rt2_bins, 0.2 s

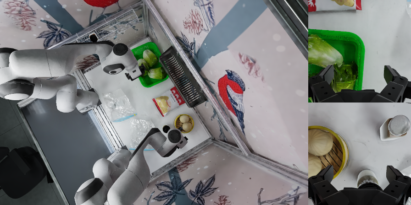R 483 -328 176, 7 -19 -98, -97 -23 -3, 85. L 471 187 275, 7 -14 -99, -100 3 -8, 80. Camera 430 -113 1177, 4 8 -100, 86 -51 0

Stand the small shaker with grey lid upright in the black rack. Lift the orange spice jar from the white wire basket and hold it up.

0 118 115 125 118 128 133 0 121 142 142 134 129 127 15
